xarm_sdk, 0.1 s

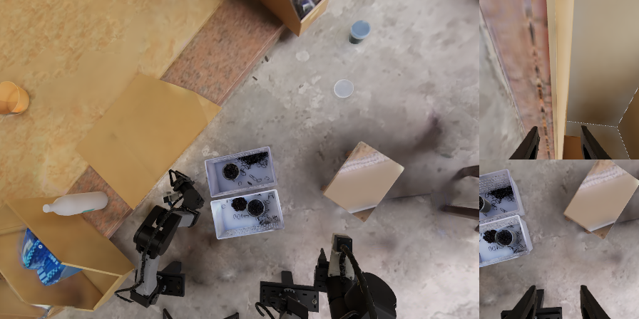R 246 -347 413, 39 -5 -92, -3 -100 4, 43. L 445 246 90, 71 69 -14, 9 11 99, 42. Camera 450 -202 1021, 6 16 -99, 2 -99 -16
right.set_servo_cartesian([245.6, -346.7, 413.2, 177.2, -23.3, -0.8])
right.set_gripper_position(392)
left.set_servo_cartesian([445.4, 246.2, 89.6, 98.3, 1.0, 134.4])
left.set_gripper_position(387)

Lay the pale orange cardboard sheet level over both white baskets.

right.set_servo_cartesian([248.6, -335.9, 419.0, 179.9, -25.2, 0.2])
right.set_gripper_position(393)
left.set_servo_cartesian([438.8, 252.1, 75.3, 98.5, -1.1, 136.6])
left.set_gripper_position(385)
